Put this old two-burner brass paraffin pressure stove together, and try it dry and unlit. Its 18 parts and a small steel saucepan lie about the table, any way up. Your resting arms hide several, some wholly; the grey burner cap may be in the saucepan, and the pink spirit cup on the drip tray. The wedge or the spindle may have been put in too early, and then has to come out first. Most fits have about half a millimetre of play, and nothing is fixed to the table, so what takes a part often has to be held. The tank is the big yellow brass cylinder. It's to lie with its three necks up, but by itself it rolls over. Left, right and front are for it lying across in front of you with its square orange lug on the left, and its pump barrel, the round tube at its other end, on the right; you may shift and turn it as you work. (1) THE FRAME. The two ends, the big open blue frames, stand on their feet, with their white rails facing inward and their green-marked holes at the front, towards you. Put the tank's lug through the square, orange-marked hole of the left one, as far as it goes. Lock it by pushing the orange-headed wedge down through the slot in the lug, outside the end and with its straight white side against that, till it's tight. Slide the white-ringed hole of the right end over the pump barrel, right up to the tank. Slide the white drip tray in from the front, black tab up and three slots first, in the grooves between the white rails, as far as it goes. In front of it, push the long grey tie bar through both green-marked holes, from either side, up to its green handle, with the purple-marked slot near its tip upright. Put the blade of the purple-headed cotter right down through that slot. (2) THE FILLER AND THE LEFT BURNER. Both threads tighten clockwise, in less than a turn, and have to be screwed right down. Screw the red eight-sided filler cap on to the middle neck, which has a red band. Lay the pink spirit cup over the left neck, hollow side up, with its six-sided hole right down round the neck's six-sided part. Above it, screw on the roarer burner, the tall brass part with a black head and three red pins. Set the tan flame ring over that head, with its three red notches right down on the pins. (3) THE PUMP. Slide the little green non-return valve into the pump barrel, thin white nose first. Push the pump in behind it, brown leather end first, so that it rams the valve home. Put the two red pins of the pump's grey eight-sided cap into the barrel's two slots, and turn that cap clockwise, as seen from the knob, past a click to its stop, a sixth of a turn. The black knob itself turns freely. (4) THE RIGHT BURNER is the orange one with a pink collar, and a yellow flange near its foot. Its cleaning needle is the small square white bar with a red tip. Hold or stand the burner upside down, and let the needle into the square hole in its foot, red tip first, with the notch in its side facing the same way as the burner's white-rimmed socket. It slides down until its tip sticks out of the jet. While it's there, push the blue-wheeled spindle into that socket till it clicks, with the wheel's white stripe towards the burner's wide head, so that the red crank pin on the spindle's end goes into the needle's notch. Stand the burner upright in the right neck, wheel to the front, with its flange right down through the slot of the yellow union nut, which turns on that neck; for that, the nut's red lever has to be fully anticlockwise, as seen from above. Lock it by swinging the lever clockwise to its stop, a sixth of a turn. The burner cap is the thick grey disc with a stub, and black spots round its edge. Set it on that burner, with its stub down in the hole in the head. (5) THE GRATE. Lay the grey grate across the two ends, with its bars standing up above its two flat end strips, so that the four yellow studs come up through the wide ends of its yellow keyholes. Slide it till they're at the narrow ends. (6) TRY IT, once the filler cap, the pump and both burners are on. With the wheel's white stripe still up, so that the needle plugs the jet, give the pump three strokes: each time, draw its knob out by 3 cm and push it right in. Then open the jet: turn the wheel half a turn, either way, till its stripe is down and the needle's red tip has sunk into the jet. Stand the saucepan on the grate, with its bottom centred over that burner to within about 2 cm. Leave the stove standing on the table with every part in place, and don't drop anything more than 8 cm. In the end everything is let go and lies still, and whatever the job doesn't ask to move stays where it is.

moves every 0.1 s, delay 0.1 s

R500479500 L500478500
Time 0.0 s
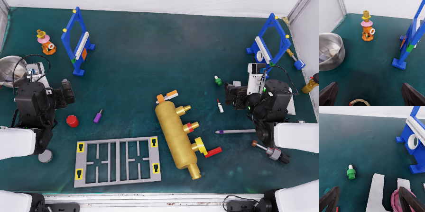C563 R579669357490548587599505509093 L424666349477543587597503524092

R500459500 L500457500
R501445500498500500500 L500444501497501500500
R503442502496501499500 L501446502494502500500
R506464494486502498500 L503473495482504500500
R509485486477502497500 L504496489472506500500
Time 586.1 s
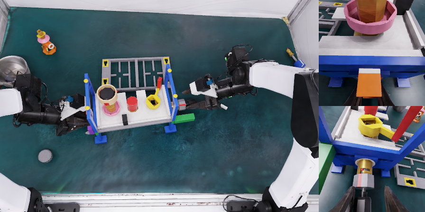C563 R532669340414549491482487598047 L459676324581557514517500402021

R491505492491497498500
R488506492496497499500
R487506493498497499500
R487506495
R486506495
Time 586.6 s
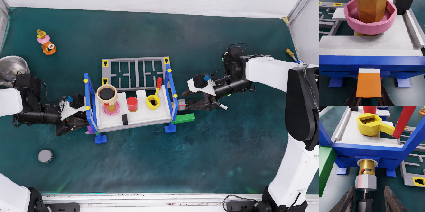C563 R531670339415550486482497598047 L459676324581557514517500402021

R486506495500497500500
R486506495501497500500
R486506495501496501494
R486506494501496501494
R486506495502496501500
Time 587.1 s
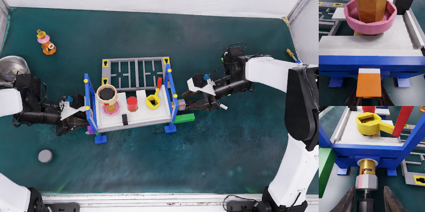C563 R531671339415551485483500599044 L459676324581557514517500402021

R486505496503496501500
R486505496503496501500
R486505496503496501500
R486505496503496501460
R486505496503496501460
R486505498504496501467
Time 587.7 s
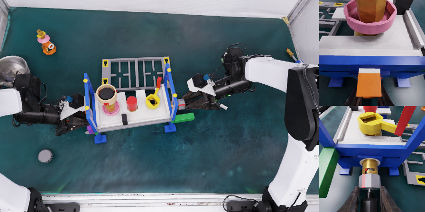C563 R531671338415551485483502599033 L459676324581557515518500402021

R486505497504496501468
R486505497504496501468
R486505497504496501490
R486505497504496501490
R486505497504496501490
R486505497504496501490
R486505497504496501490
R486505497504496501490
R486505497504496501490
R486505497504496501490
R486505497504496501490
R486505497504496501490
R486505497504496501490
R486505497504496501490
R486505497504496501490
R489502498499497501490 L500500500
R491500498495498500490
R493498498492498500490
R494497498491499500490 L500501500
R492498498486499500471
R489498497481498499477
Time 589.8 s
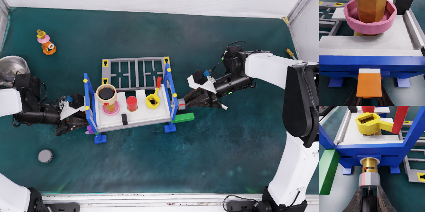C563 R532670339416551481484510598024 L459676324581557515518500402021

R490498497477498498477 L499501500
R490498496475498498477 L499501500500500501490
R490498496475498497490
R490498496475499497490
R490498496476499497490
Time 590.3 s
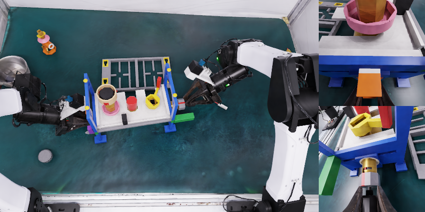C563 R532670339419548466485540590024 L459676324581557515518500402021

R489497496475499497490
R490497496482499499490
R490497496489500500490
R490497495496500502490
R490497495497500502490
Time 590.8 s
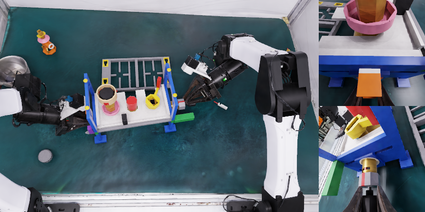C563 R532671340422543455487559579024 L459676324581557515518500402021

R490497496497500502490
R490497496497500502490
R490497496497500502490
R490497496498500502490
R491497496498500502490
R491497496498500502490
R491497496
R491497496498499502490
R490497496
R493498497 L500501500
R495498498499500501490 L501501500
R497499499 L502501500500500500490
R499500500500500500490 L503502500
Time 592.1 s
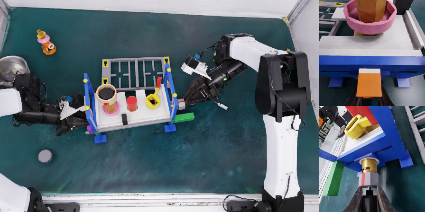C563 R532671339422543455488560579024 L459676324581557515518500402021

R499500499500500500529 L503502499
R499500499500500500529 L503501500
R499499499500500500525 L503501500
R502500500 L501502499
R507501502 L499502499
R507501503 L498502499
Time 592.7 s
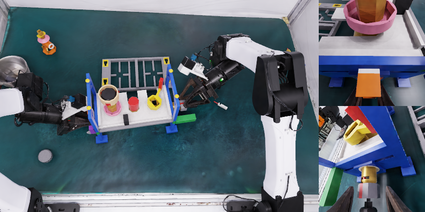C563 R530671338422542454486561578051 L460676324581557514516501401021

R509499504505501501500 L498501499
R510497506508501502500 L499501499
R507497506516500504500 L499501499
R503493508523500507500 L498501499
R500489508529500508500
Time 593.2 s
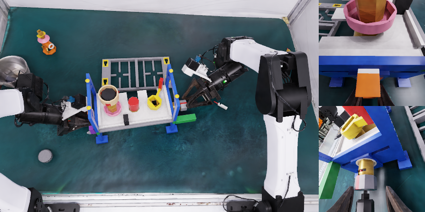C563 R532673339420542457488558580051 L460676324581557514517501401021

R498486512533500510500
R497486514535500510500
R497488516535500511500
R498488514535499511500
R498487514536499511500
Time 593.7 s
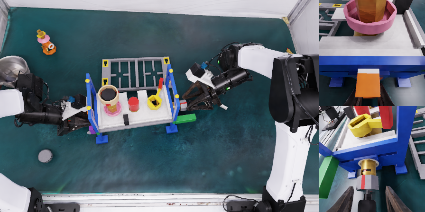C563 R532672338416546470484531594051 L460676324581557514517501401021

R498486513536499510500
R498484513536499510500
R498484512537499511500
R498484511536499511500
R498486508536498510500
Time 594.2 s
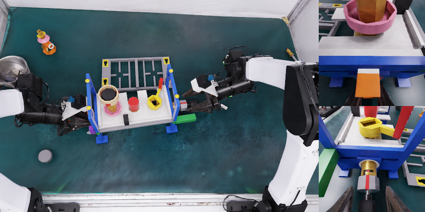C563 R532671338412544484482498598051 L460676324581557514517501401021

R498486508537498510500
R498489509532498508500
R499491510527499507500
R499492512523499506500
R499493509520499505500
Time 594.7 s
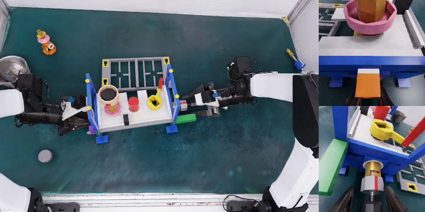C563 R532672336408539495482470593051 L460676324581557514517501401021

R499493508519499504500
R499492507517499504500
R499490507514499503500
R499489507511499502500
R499489506509499502500
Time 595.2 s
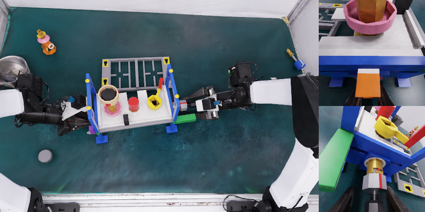C563 R532673336407537498482458589051 L460676324581557514517501401021

R499489506508500502500
R499489506508500502500
R500490505506500501500
R500493504504500501500
R500497502
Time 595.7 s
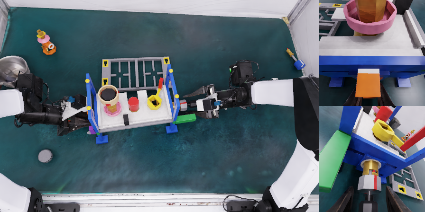C563 R532671337407535500482453586051 L460676324581557514517501401021

hold
hold
hold
hold
R498501499504500501500
R495503499508500501500
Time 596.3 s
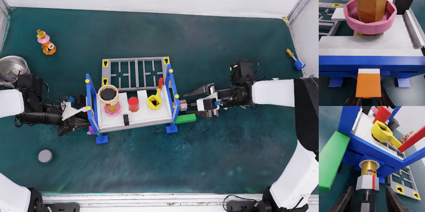C563 R532671338406535501483451585051 L460676324581557514517500401021

R495503498507500501500
R493502501505500501500
R491500502503500501500
R490501500
R491503499
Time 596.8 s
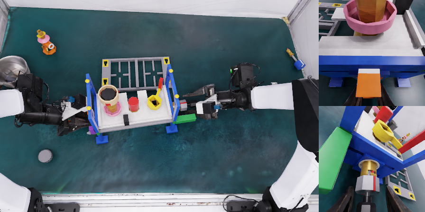C563 R531671338406533504484445582051 L460676324581557514517500401021

R492503499
R494504499499500499495
R496505498498500499495
R497505498
R497505498
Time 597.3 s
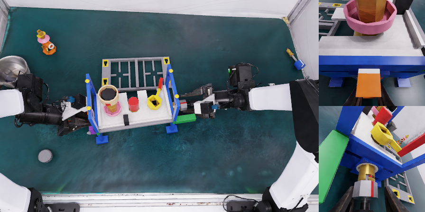C563 R529671338405532504484443581047 L460676324581557514517500401021

R497505498
R498505498
R499505499498500498494
R500505499499501498494
R501505499
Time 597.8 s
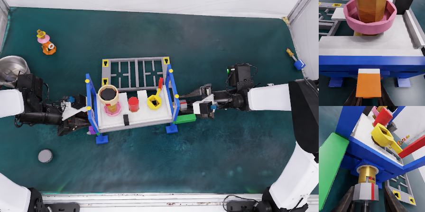C563 R529671338405533503484445582043 L460676324581557514517500401021

R501504500
R500502501
hold
R500501500500500500460
R500501500499500500460
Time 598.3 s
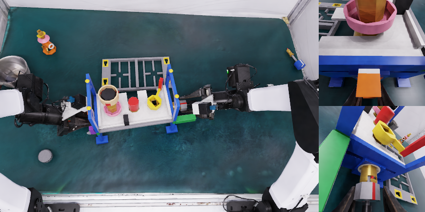C563 R529672337406534504484445582038 L460676324581557514517500401021

R500500501500499501466
R500500501500499501466
R500500501500499501466
hold
hold
hold
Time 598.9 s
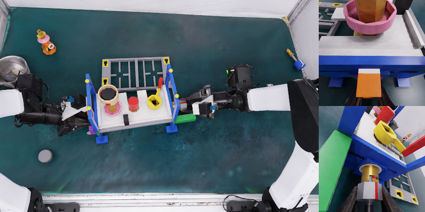C563 R529672337406533503484445582035 L460676324581557514517500401021

hold
R498499498493499499490 L501500500500500499490
R496498496485498498490 L502500500
R496498495478498497490 L503500500
R496498494475499497490 L503500500
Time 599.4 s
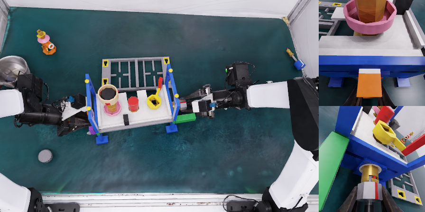C563 R529672338406535500482452586035 L460676324581557514518499402021

R497498493473499496490 L504500501501501498490
R497498493472499496490 L504499501
R497497493471499495490 L504499500
R497497493472499495490 L504499501
R497497493472499495490 L504500501
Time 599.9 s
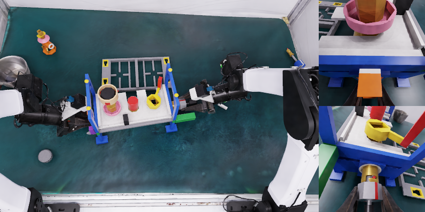C563 R528672338409539488480483596035 L460676324581557514518499402021

R497497493473499495490 L504500501
R497497493481499496490 L504500501
R497497493488500498490 L504499501
R496497494495500499490 L504499501
R496497494496500500490 L504500501
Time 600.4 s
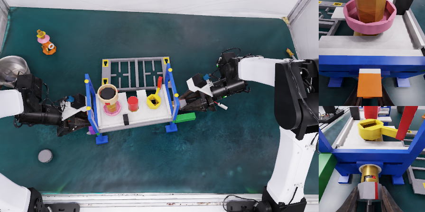C563 R528673338411539478479507598035 L460676324581557514518499402021

R496497494496499500490 L504500501
R496497494496499500490 L504499501
R497497494497499500490 L504499500
R497497495497499500490 L504499500
R497497495497500500490 L503500500
R497497495497500500490 L504500500
R497497495497500500490 L504500500
R497497495497500500490 L504500499
R497497495497500500490 L504500499
R497497495497500500490 L504500499
R497497495497500500490 L504500499
R497497495497500500490 L504500499
R498499497498500500490 L503501499
R500500500500500500490 L503502500500500499490
R500500500500500500525 L503502500500500499525
R500500499500500500525 L503501500500500499525
R500500500500500500523 L502502500499500500521
R504500505 L496504502498498502500
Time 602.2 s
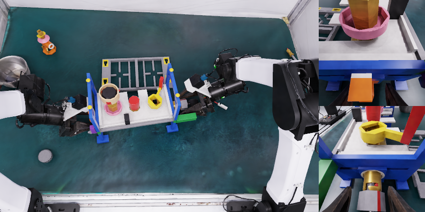C563 R526672336411539475478510597058 L462675324583554514516501401044

R508500509504503501500 L495505502498498503500
R509500510504503501500 L495505501498498503500
R512498509504502501500 L490503500498498503500
R516496510504502501500 L484502499498498503500
R517494508504501501500 L481501497498499503500
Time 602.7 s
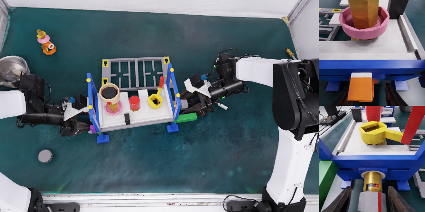C563 R528672336411539476479511597059 L462675324583554514516501401044

R515493506 L479499497498499503500
R513495503 L482499496499500503500
R512496501 L485499494498501503500
R511498500 L486500494498501503500
R511500500 L487500494497501503500
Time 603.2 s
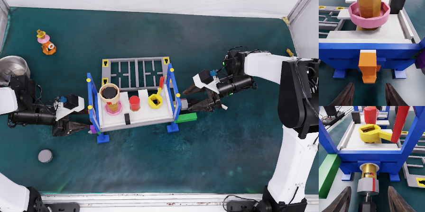C563 R533669339410539479480507598059 L456675324583554515517501401044

R511501501 L486500494497500503500
R510501501 L487500494497500503500
R508502500 L490501495497500503500
R505503499 L493502495497501503500
R504504498 L494503496497501503500
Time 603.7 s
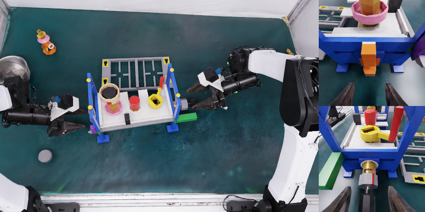C563 R535668339410538479480507598059 L454674323583553515517501401044

R503505499 L494502496497500503500
R503505500 L494502497497500503500
R503505500 L495502497498500503500
R503505500 L496503498498500503500
R503504500 L497503498499500503500
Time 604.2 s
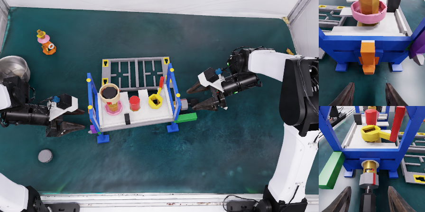C563 R535668339410538478479507598059 L453674322583554514517500401044

R502502500 L498502499
L498501500
hold
hold
hold
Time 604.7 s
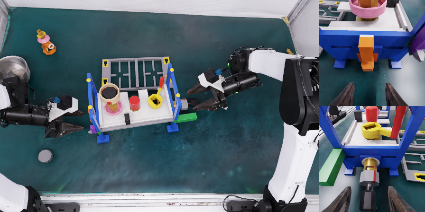C563 R536669339411539478479507598059 L452675322582556513517499401044

hold
L502477498500500501500
L504454495
L507435494498500505485
L511428491494500506485
L517433486487499510483
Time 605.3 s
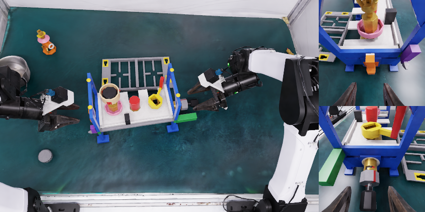C563 R536669339411539478479507598059 L452660323579559516517505402034

L520439482481497513491
L521448484480493517495
L519454487481489520500
L518466495483484521500
L517472503486480521500
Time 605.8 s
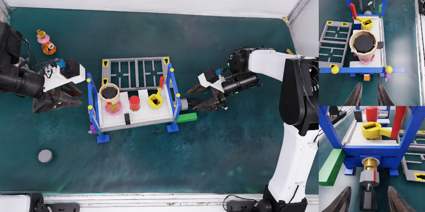C563 R536669339411539478479507598059 L461635322567574510517498401021

L519480513491475519500
L522484521495472517500
L525492529499471513500
L528495536502470510500
L521498535504474506500
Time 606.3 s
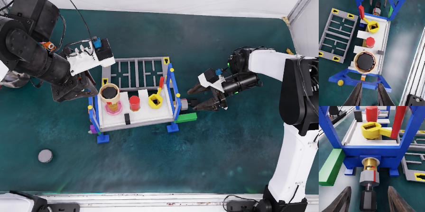C563 R536669339411539478479507598059 L472626323547587515538496408021

L525498537507475503500
L530497537510475500500
L532496537511478498500
L538499536512478496500
L540501537513478493500
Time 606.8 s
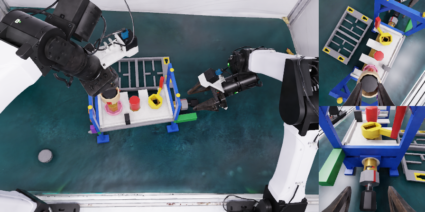C563 R536669339411539478479507598059 L482628330536589527558501419021

L540502535513479493500
L541509530512479491500
L541515528511479490500
L540517525511480489500
L531509524510484490500
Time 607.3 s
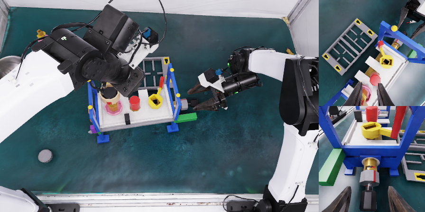C563 R536669339411539478479507598059 L496633336533585541573505432021

L526507521510486490500
L523506518509488490500
L521509514508489491500
L521508512508491492500
L520506512508492493500
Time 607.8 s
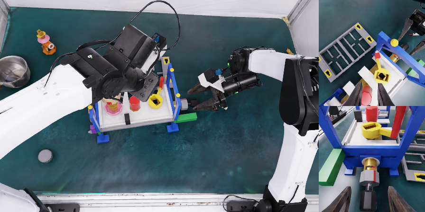C563 R536669339411539478479507598059 L503639338533581549581503441021

L517504513507493493500
L515503512507493493500
L514504511506494494500
L515505509506494494500
L515504509506494495500
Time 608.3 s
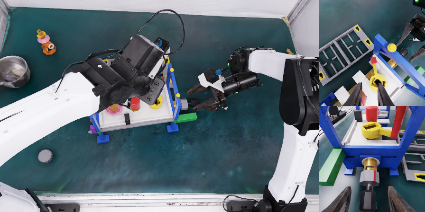C563 R536669339411539478479507598059 L506642338533579552584501445021

L512502509506495495500
L510500510505496496500
L508499510505497496500
L508498509505497497500
L508498509505497497500
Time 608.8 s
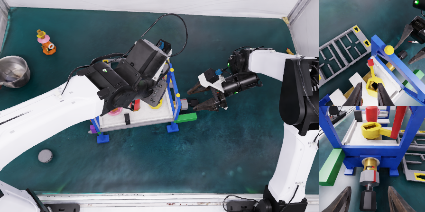C563 R536669339411539478479507598059 L507643338533578554585500447021

L507498508505497497500
L507499507504498497500
L505498505503499498500
L504498504
L502498502
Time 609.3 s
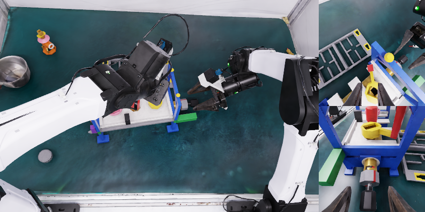C563 R536669339411539478479507598059 L509643340533575557586500449021

hold
hold
hold
hold
L503508506
L507515512500502500500
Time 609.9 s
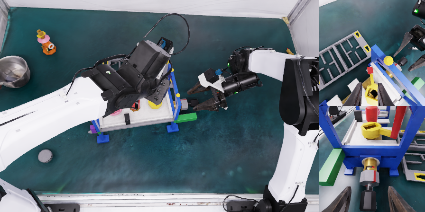C563 R536669339411539478479507598059 L509643341534574558586500449021

L509518515
L511515515500503499500
L507507514501501498500
L504502514501498497500
L497496512502490496500
